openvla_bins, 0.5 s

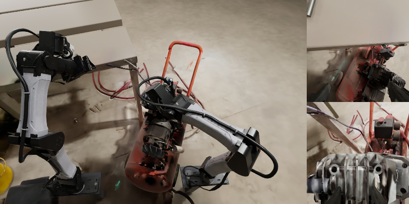R 21 -9 810, -16 -19 97, 95 25 20, 40. L -288 -130 727, 25 -6 97, 89 -37 -25, 80. Camera 1363, 0 -56 -83

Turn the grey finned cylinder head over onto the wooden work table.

111 132 113 170 90 141 0 164 156 126 84 162 102 222
